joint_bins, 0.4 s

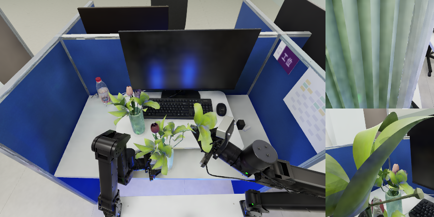R joints 75 47 53 6 22 2, 159 -23 427, 61 78 15, 79 -59 -14, 3. L joints -16 116 10 89 62 17, 205 74 54, 15 -98 -14, -99 -15 1, 72. Camera -114 72 854, 64 0 -77, -2 -100 -2

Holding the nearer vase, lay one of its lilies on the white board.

89 111 128 85 98 151 0 128 128 128 127 128 128 189
